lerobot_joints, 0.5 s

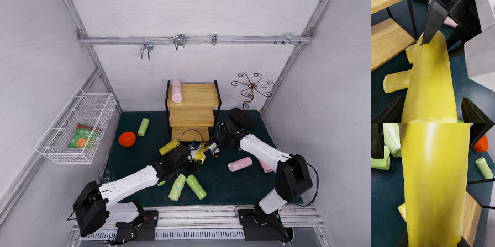R joints 26 93 70 -39 -36 -97, 303 -49 160, 10 69 -72, 72 45 53, 39. L joints -52 72 48 -13 -3 -6, 240 12 185, 54 -59 -60, -72 -69 3, 68. Camera -133 60 892, 65 0 -76, -1 -100 -1
{"right_j1.pos": 25.7, "right_j2.pos": 93.3, "right_j3.pos": 70.2, "right_j4.pos": -38.7, "right_j5.pos": -35.7, "right_j6.pos": -96.9, "right_grip.pos": 42, "left_j1.pos": -52.2, "left_j2.pos": 71.7, "left_j3.pos": 48.1, "left_j4.pos": -13.5, "left_j5.pos": -3.3, "left_j6.pos": -6.0, "left_grip.pos": 74}

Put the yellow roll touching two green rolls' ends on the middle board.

{"right_j1.pos": 25.7, "right_j2.pos": 93.5, "right_j3.pos": 70.3, "right_j4.pos": -38.8, "right_j5.pos": -35.4, "right_j6.pos": -96.9, "right_grip.pos": 0, "left_j1.pos": -51.5, "left_j2.pos": 72.6, "left_j3.pos": 49.6, "left_j4.pos": -11.9, "left_j5.pos": -3.1, "left_j6.pos": -5.3, "left_grip.pos": 0}
